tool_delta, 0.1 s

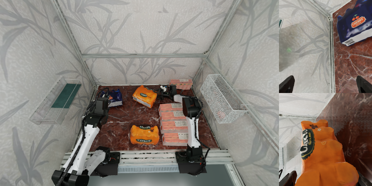R 153 823 665, -91 27 31, 29 96 3, 86. L -303 626 397, -50 52 69, 73 69 1, 92. Camera 901, -1 77 64, 100 1 0

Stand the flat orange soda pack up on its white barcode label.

R489474501495506474461 L500500500500500500501
